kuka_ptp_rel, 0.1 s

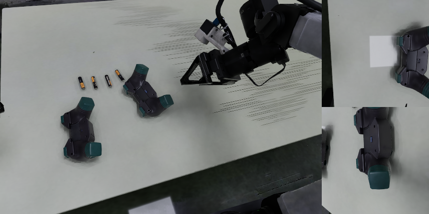R joints -4 95 71 -55 -37 -11, 337 -230 140, 20 60 -77, 25 -79 -55, 83. L joints -23 83 79 -66 3 -27, 291 179 202, 31 -18 -93, 4 -98 20, 39. Camera 56 -9 562, 46 -24 -86, -25 -96 14

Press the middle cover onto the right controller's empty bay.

R: PTP_REL {A1 -0.96, A2 0.37, A3 1.29, A4 -1.75, A5 -0.26, A6 -1.37}
R: GRIP(83.6)
L: PTP_REL {A1 0.58, A2 -0.27, A3 0.05, A4 -0.38, A5 0.27, A6 0.66}
L: GRIP(39.6)
